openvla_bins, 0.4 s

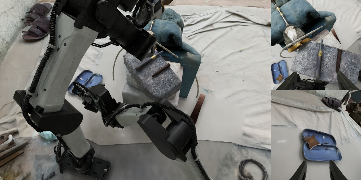R -211 12 835, -63 -34 70, 50 -86 3, 40. L 20 -128 551, 44 11 89, 69 59 -42, 70. Camera 782, -1 -57 -82

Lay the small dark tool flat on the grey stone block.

128 128 128 128 128 128 109 127 127 127 130 128 128 191
